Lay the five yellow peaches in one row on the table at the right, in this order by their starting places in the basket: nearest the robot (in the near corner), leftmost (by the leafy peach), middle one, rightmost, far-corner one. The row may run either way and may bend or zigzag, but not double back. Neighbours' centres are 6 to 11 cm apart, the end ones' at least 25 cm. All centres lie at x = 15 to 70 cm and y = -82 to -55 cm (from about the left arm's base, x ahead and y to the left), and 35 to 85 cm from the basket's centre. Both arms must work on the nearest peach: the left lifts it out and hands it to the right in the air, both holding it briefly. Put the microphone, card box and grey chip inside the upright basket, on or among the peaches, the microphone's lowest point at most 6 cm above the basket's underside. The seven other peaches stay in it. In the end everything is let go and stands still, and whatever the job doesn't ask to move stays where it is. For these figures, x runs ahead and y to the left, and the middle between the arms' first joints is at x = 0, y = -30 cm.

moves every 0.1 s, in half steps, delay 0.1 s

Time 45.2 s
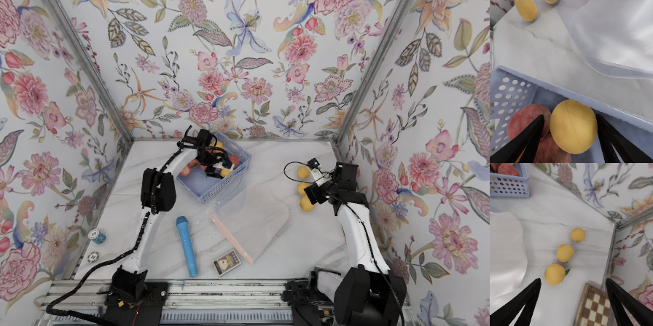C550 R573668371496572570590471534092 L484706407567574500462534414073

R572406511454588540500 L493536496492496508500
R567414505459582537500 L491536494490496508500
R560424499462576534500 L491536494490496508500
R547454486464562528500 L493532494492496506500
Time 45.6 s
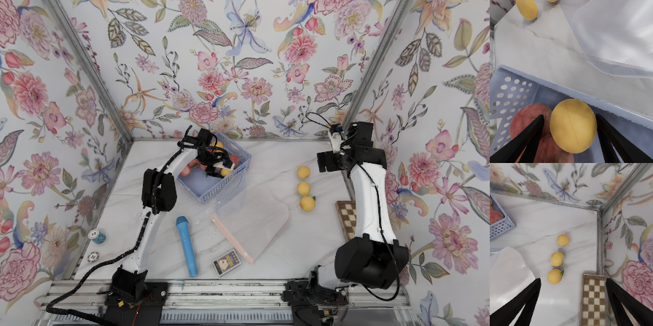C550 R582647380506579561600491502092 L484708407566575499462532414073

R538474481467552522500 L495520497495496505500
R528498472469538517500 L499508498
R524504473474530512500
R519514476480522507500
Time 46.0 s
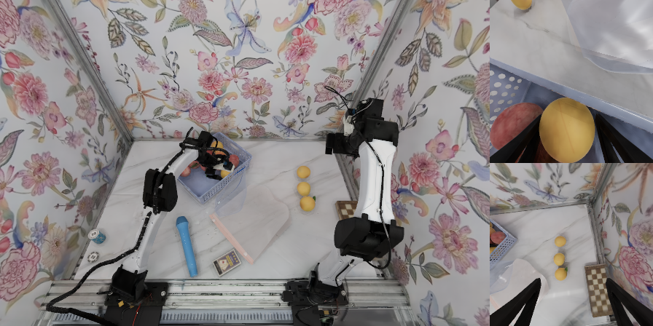C550 R585640381509584554599499486092 L483711407564577498462529412073

R516516479484516504500
R514518485487512503500 L499496502
R515514490490510499500 L499494502
R516512494492508500500 L499494502
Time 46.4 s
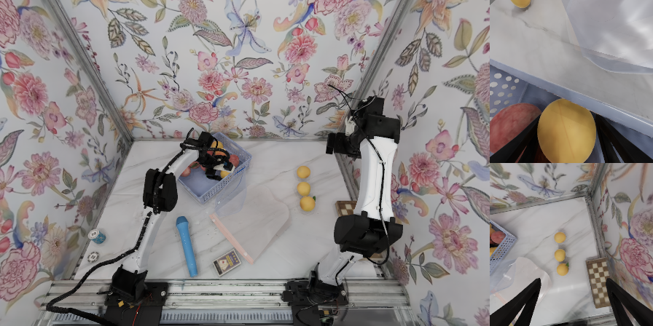C550 R585640378508586549598501481092 L483711406564577498462529412073

R518510496492508498500 L499494502
R515508498494506498500 L499494502
R509506498496504499500 L499494502
R503502497 L499494502
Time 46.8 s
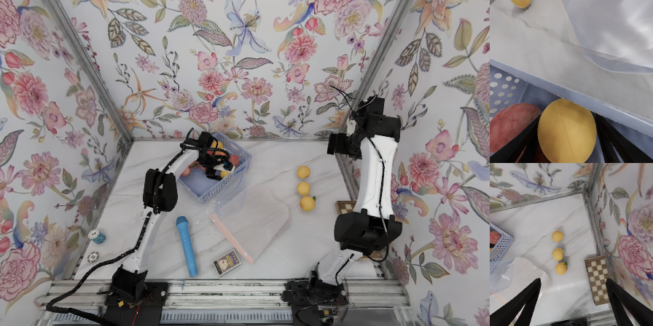C550 R587642378510588547598500478092 L483711406564577498462529412073

L499494502
L499494502
L499494502
L500494500
L502494501502502499470
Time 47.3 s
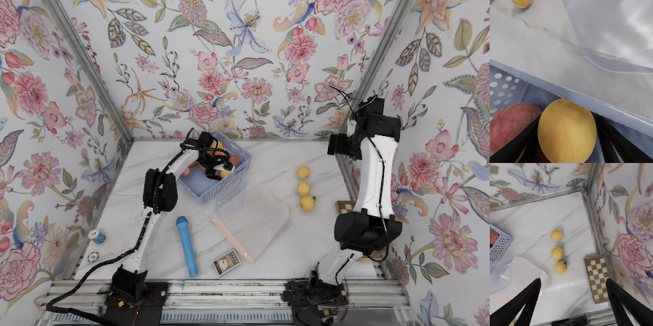C550 R588642378511588546598500478092 L483711406564577498462529412073

L502494501502500499470
L500494500502500499484
L500494500501500498488
L500492500501500498488
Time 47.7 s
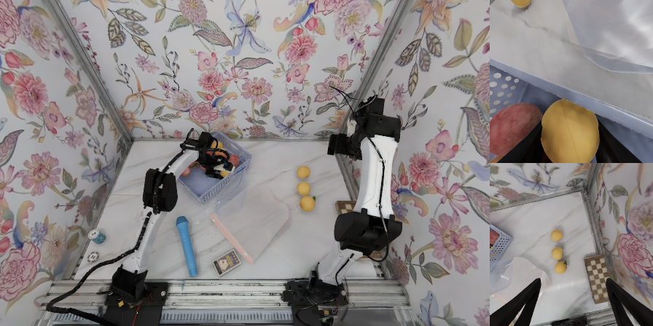C550 R588642378511588546597500478092 L483712406564577498462529412056

L502492501501502498488
L499468502507502496490
L499444504512502493490
L496398509524500486490
L496358515536502481490
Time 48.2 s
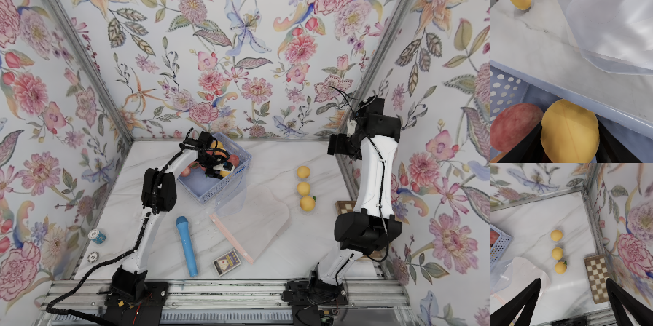C550 R588642378511588546597500478092 L483708406565576500462531413056

L494328521546502475490
L495314528551502470490
L499328518549500470490
L507342514545502470490
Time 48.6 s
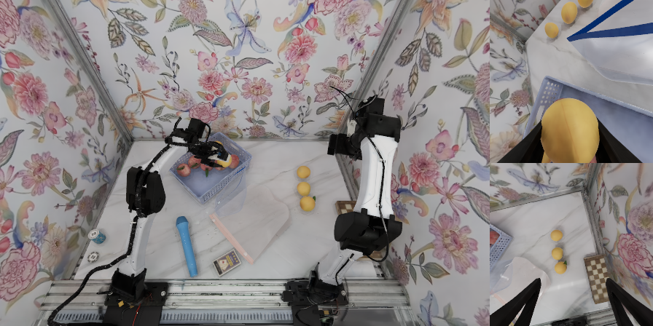C550 R588642378511588546597500478092 L481679408573566517468556423056

L537372491533496476490
L564390476523488477490
L597426447507480481490
L627444432498474483490
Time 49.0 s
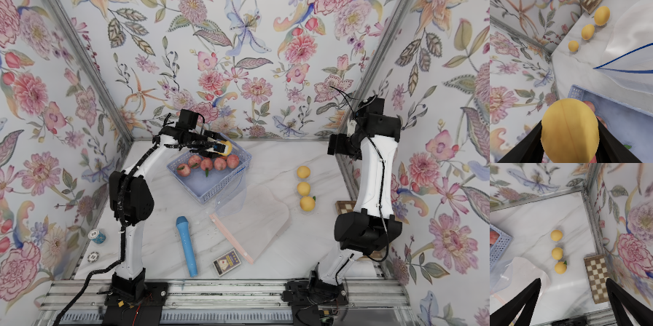C550 R588642378511588546597500478092 L485664404578556526475567431056

L638462431491466485490
L632474438487458486490
L624480446485454488490
L619480449485450488490
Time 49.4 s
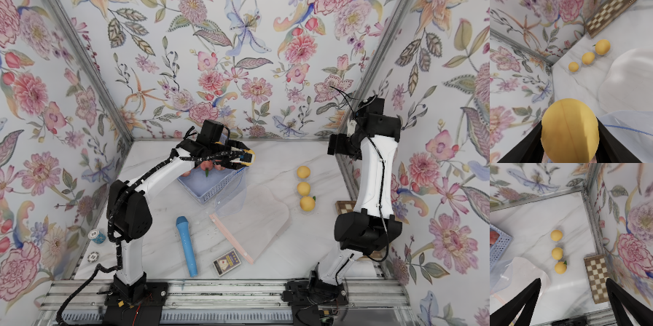C550 R588642378511588546597500478092 L512659384578555529483563424056

L617480448485448488490
L616480444483448487490
L618488446483446485490
L620504451481446487490
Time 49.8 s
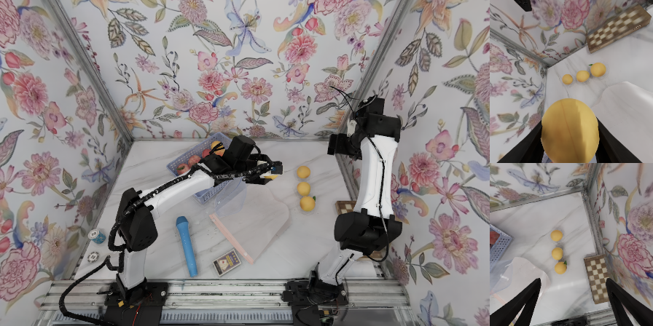C550 R588642378511588546597500478092 L533656368575555536498557418056

L616556458475444491490
L612598461470444496490
L593632469469446500490
L581644476471446499490
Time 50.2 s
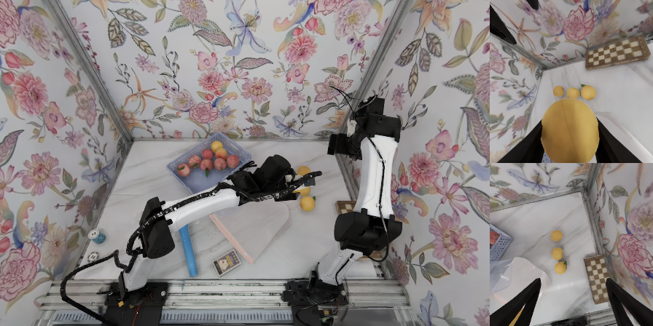C550 R588642378511588546597500478092 L553664355570559542514546412056

L569648483475448500490
L564650486478450498490
L549652496482458504490
L535656499483464510490
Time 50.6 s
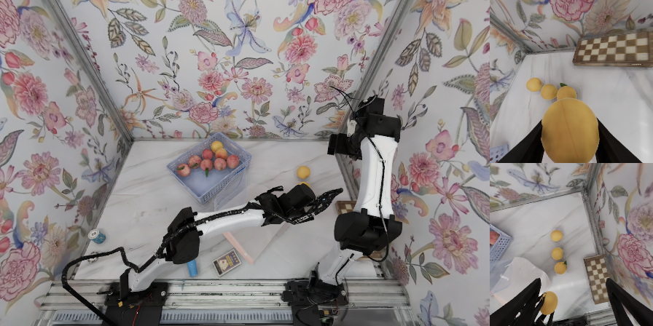C550 R588642378511588546597500478092 L563684349561566545527536411056

L518642509488474515490
L505626514492480516490
L494600515496484515490
L494576515499488512490
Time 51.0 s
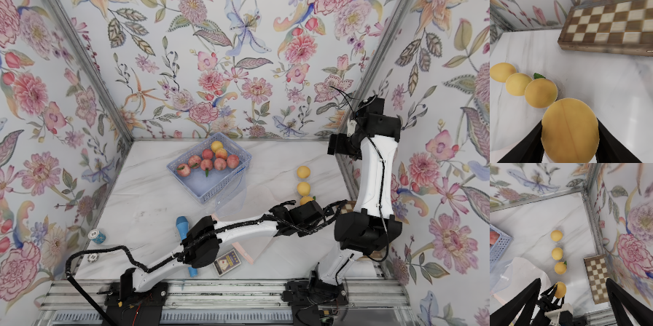C550 R588642378511588546597500478092 L567704346552574543531531410056

L498548516502490507490
L500534515503490503490
L500528515504490501490
L500528515504492501490
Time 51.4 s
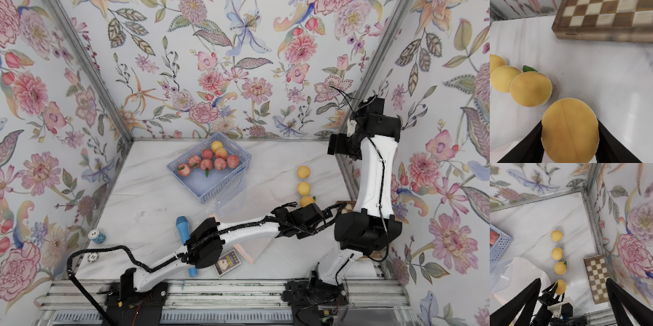C550 R588642378511588546597500478092 L566708346549576543531531410056

L500530516504492501490
L500530515506492502490
L501528513504492501490
L503518511504494501490
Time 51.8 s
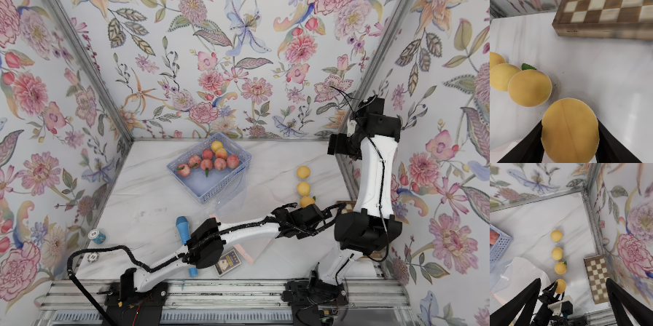C550 R588642378511588546597500478092 L565711347546577544533532411056

L504502507
L503494503
hold
hold
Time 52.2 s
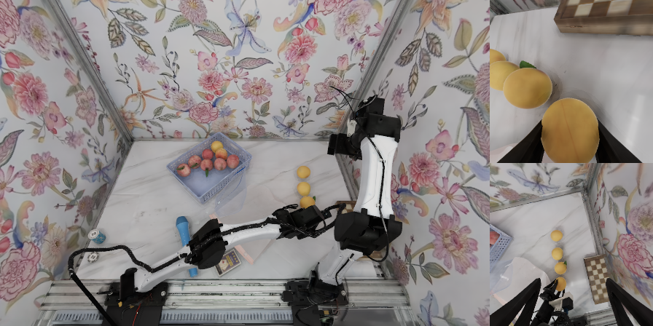C550 R588642378511588546597500478092 L566712349546576546534533412056

hold
L500498500500502500531
L500498500500502500531
L501498498500502500521
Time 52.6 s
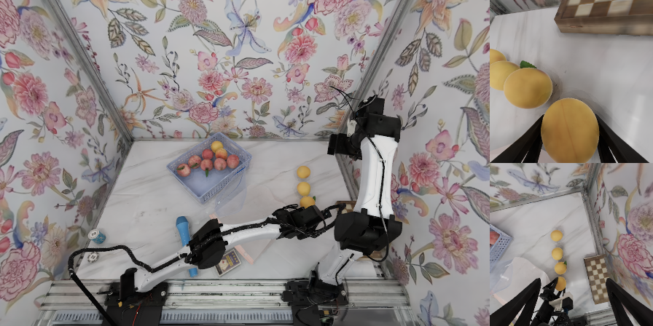C550 R588642378511588546597500478092 L566712349546576547535533412075

hold
hold
hold
L496474491501502498500
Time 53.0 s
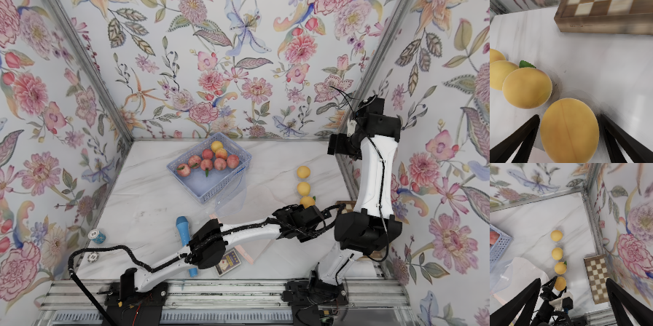C550 R588642378511588546597500478092 L566712349546576547535533412085

L492450481501502496500
L483400469502500492500
L477354461504498486500
L464314480502488476495
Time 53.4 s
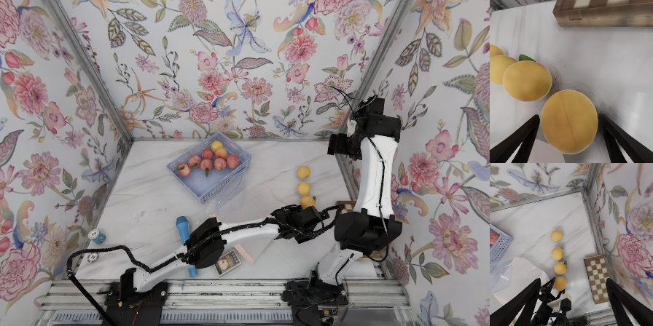C550 R588642378511588546597500478092 L563710347544577546534533412085

L449298505502476468495
L429316550497462464489
L414346583495452464492
L399382610491444464490
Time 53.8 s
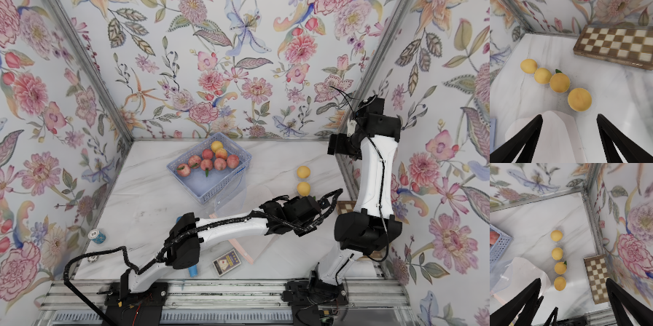C550 R588642378511588546597500478092 L557682345552569550545528415076

L388404619488442466494
L386416619487442463494
L387418617489444462500
L387428617490444460500
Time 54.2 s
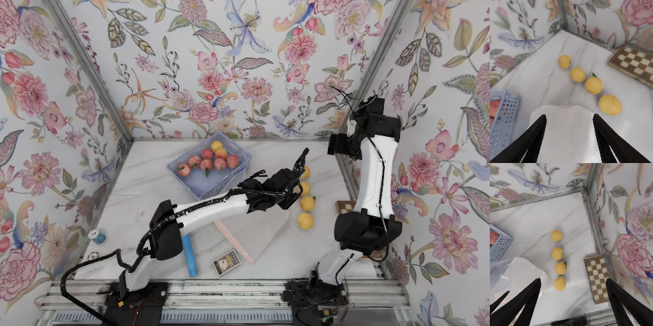C550 R588642378511588546597500478092 L537670367544566561573513433065

L386440619492446461500
L384454620492448461500
L386464621492448461500
L389468618490450460500
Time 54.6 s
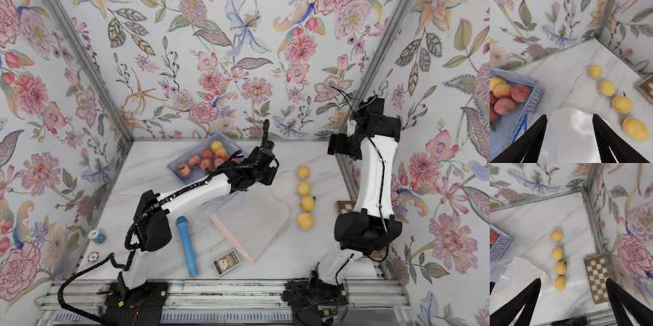C550 R588642378511588546597500478092 L517666388534563570590498457065

L391466614490452458500
L392478612490452460500
L393486615490452460500
L399508616489452462500
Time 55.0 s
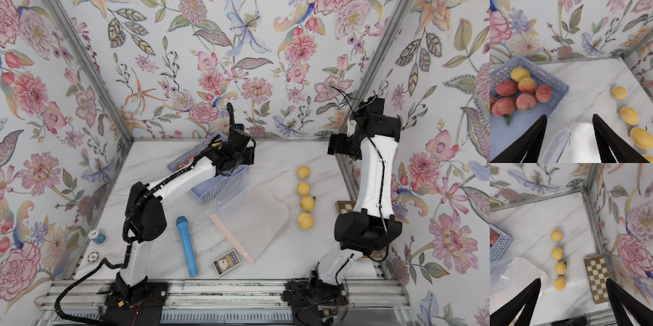C550 R588642378511588546597500478092 L499664405526562574597483481065

L404540615484452465500
L408576608480452468500
L409592602475452469500
L414600591475452469500
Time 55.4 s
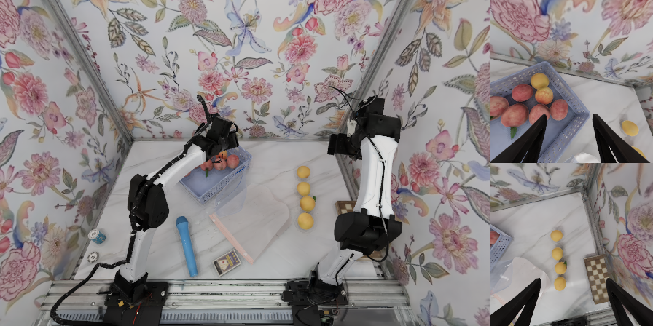C550 R588642378511588546597500478092 L480671427514563576593465511065

L419602582475452471500
L431596565477460475500
L443588551479466478500
L461568529481476485500
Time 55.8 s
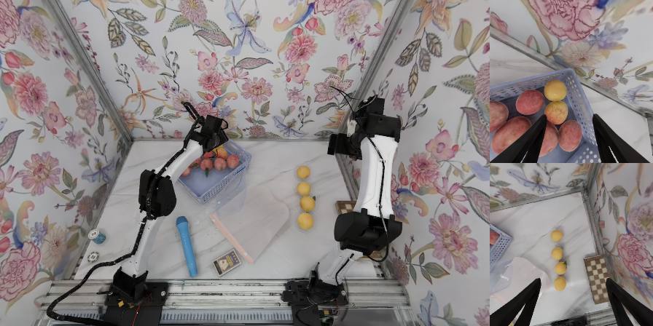C550 R588642378511588546597500478092 L468684439506568573584457533065

L475548516487482488500
L487530503489490493500
L493518496491494496500
L497514497494496498500
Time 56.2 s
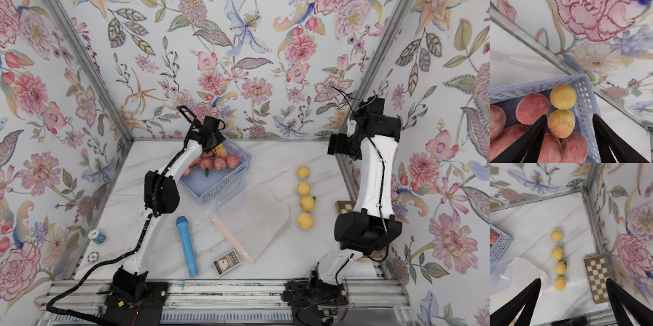C550 R588642378511588546597500478092 L464689442504571571578454542065

L495514497494498498500
L495520497494498500500
L495520497494498500500
L495520497494498500500
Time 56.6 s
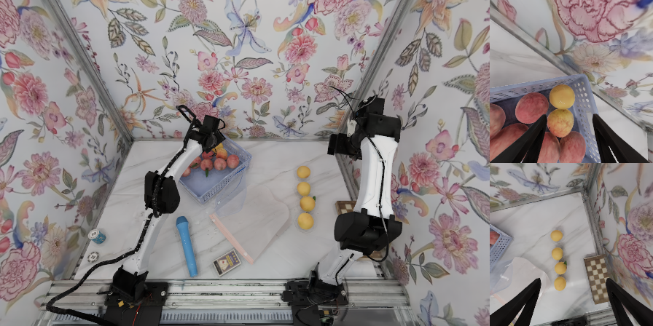C550 R588642378511588546597500478092 L464689442504571570578454543065

L496514499
L496506501
L498496501
L499492502
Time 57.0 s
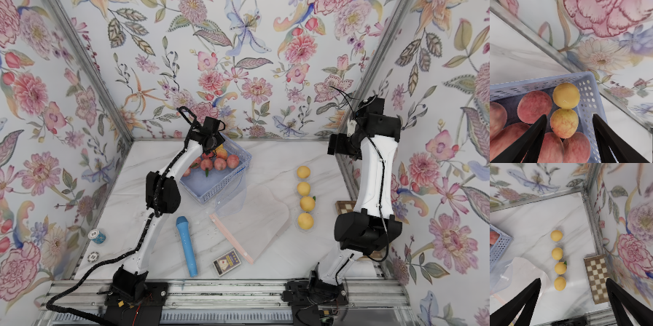C550 R588642378511588546597500478092 L464692442503573568577455545065

L502492501
L502492501
L502496501
hold
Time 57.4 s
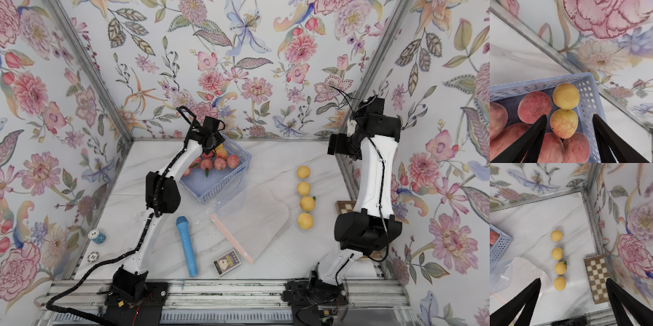C550 R588642378511588546597500478092 L464692442503573568577455545065

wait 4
L499506510502500499500
L497514520503498497500
L501546535508498494500
L507582545508496492500
L509602546508496492500
L514602547512498493500
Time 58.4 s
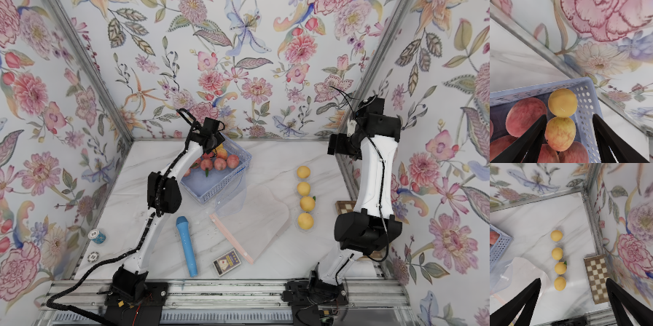C550 R588642378511588546597500478092 L464696446504570571576451543065

L515576539512500495500
L512548532514500495500
L507526520509500496500
L505514514507500498500
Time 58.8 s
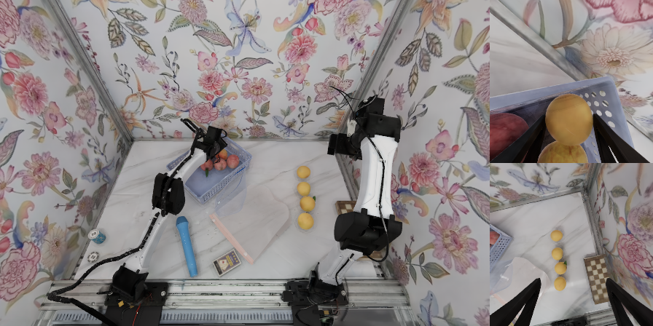C550 R588642378511588546597500478092 L466707452506566575574447541065

L502514507
L499518504
L499520502
L499522502
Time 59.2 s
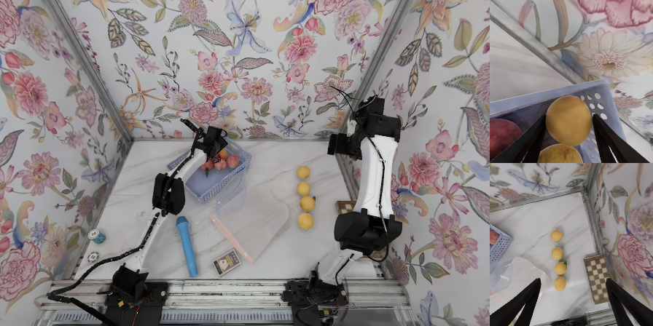C550 R588642378511588546597500478092 L466706453507564576574445540065

L498520499
L498518499
L498514499
L499506498
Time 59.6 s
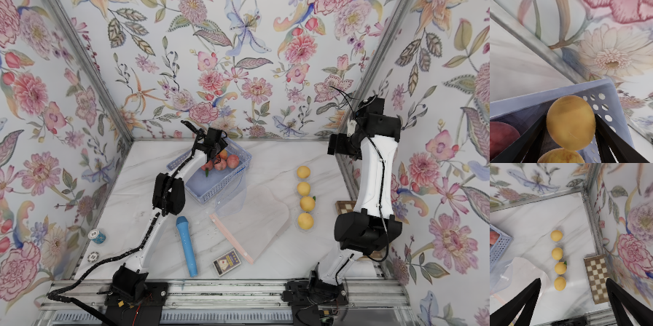C550 R588642378511588546597500478092 L467708453507564576574445540065

L498506499
L499504498
L499504498
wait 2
L498502499498498501478
L498502499498498501478
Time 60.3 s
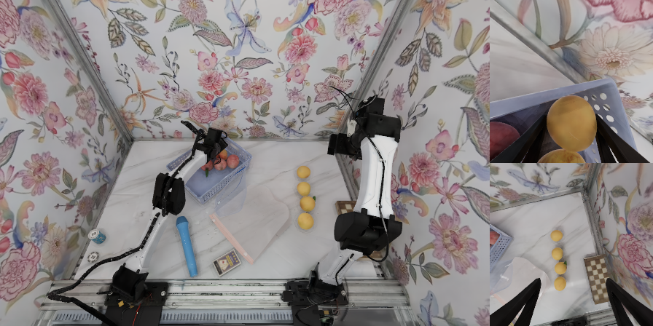C550 R588642378511588546597500478092 L467709453507564576574445540056

L499502498498498501487
L497500497498500501490
L497500497500500500490
L499500498500500500490
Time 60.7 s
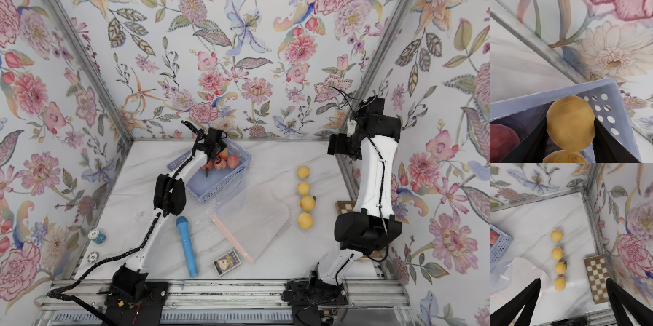C550 R588642378511588546597500478092 L467709453506565576574445540054

L499478498
L499458498504500499490
L499432498507500498490
L498410499511500497490
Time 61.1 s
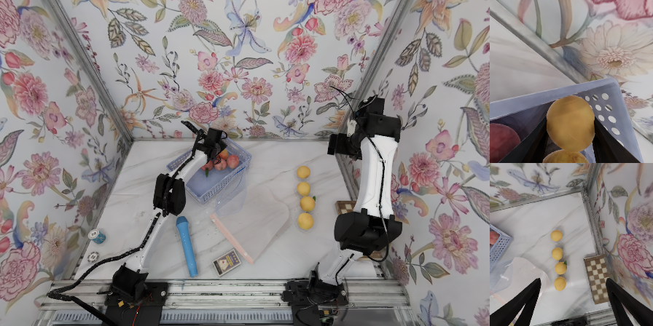C550 R588642378511588546597500478092 L466709453506565576574446540054

L499382502516500494490
L501356504523500492490
L504334509529500491490
L503324511534500488490
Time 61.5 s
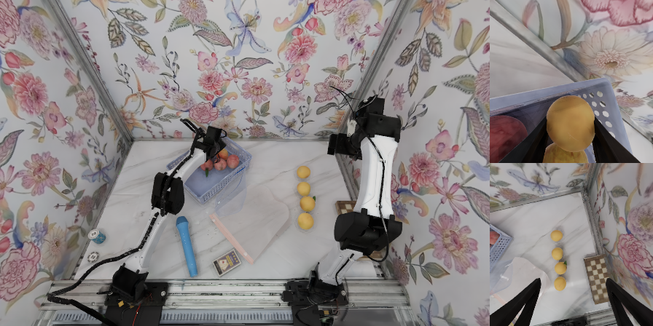C550 R588642378511588546597500478092 L466705451506565576574446541054

L503340513532500490490
L503362511529500491490
L505390514525500492490
L505404514523500492490
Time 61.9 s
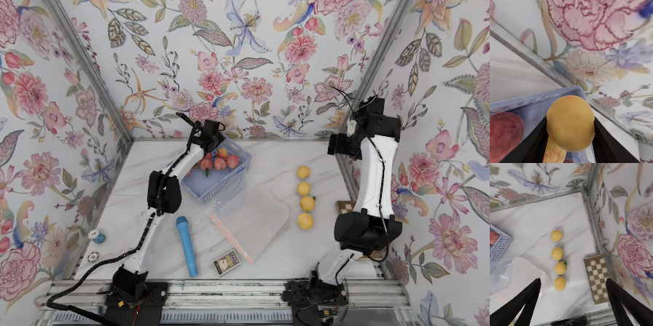C550 R588642378511588546597500478092 L466693451507561579573442537054

L505406514522500493490
L505406514522500493490
L505406514523500492490
L505410512520500493490
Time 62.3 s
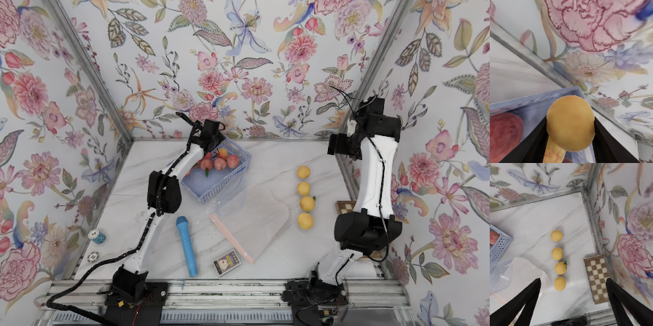C550 R588642378511588546597500478092 L466692452507560580572442537054

L504416509520500493490
L504426509518500494490
L503450505511500497490
L501488502
